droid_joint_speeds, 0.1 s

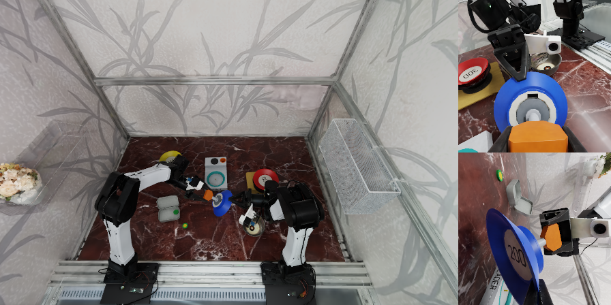R joints 12 109 25 67 -73 -104, 272 -87 101, 9 99 -8, 4 8 100, 3. L joints -22 116 75 -44 71 94, 285 20 114, -33 -88 -33, -91 40 -14, 45. Camera -107 -85 905, 63 1 -78, 1 -100 -1

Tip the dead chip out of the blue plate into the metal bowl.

[0.00, 0.00, 0.00, 0.00, 0.00, 0.00, 1.00, 0.01, 0.00, 0.00, -0.01, 0.00, 0.01, 1.00]
